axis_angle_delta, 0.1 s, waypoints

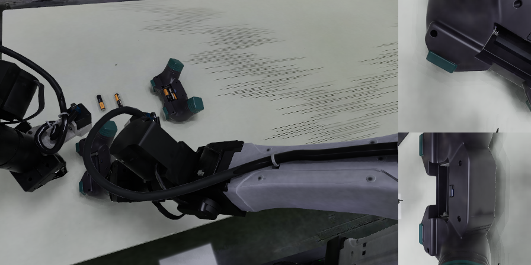R 249 21 61, 38 51 -77, 5 -85 -53, 37. L 306 129 53, 17 -23 -96, -86 -51 -3, 33. Camera 56 -9 562, 46 -24 -86, -25 -96 14

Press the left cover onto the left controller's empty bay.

right position: -0.1 0.1 0.0; rotation: -0.63 0.68 0.36 0.8; gripper: 3.1
left position: 3.8 2.1 1.0; rotation: -0.43 0.08 0.90 0.8
